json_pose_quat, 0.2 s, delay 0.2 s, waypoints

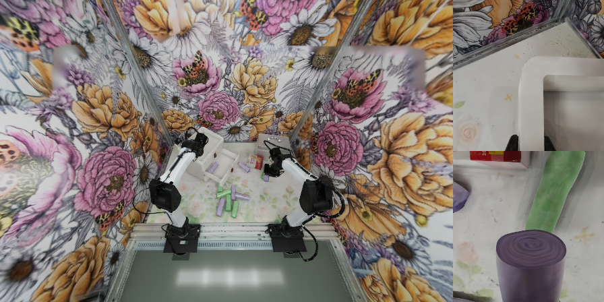R 328 -239 112, 18 15 -97, -22 -96 -18, 23. L 388 308 261, 44 59 -68, 85 -51 11, 17. Camera -128 55 901, 65 -1 -76, -1 -100 1
{"right": {"position": [0.328, -0.239, 0.112], "rotation": [0.084, -0.986, 0.120, -0.079], "gripper": 0.023}, "left": {"position": [0.388, 0.308, 0.261], "rotation": [0.153, -0.785, -0.472, -0.370], "gripper": 0.017}}

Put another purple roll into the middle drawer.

{"right": {"position": [0.375, -0.128, 0.193], "rotation": [0.101, -0.872, -0.394, -0.272], "gripper": 0.010}, "left": {"rotation": [0.152, -0.784, -0.474, -0.372], "gripper": 0.003}}
